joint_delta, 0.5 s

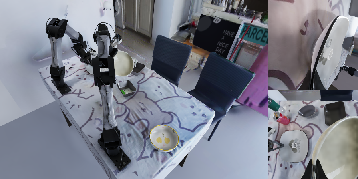R joints 58 126 134 -60 15 42, 330 119 230, 52 36 -78, 26 -93 -26, 6. L joints 34 112 65 -61 45 26, 286 386 41, 21 -70 -68, 19 -65 73, 5. Camera -189 -709 791, 48 57 -67, 76 -65 0

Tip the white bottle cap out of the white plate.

R402476374273656247494 L501477527438525506495
